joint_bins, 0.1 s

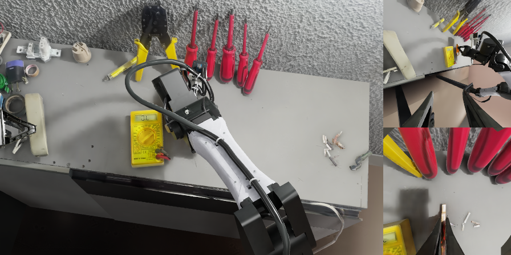R joints 40 139 113 -44 16 35, 449 12 27, 44 1 -90, 3 -100 0, 7. L joints 24 84 69 -69 48 9, 292 304 194, 37 -65 -67, 6 -70 71, 50. Camera 76 -56 1023, 32 6 -94, 19 -98 0

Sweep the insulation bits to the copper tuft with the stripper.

123 122 118 133 127 124 0 128 128 128 128 128 128 140
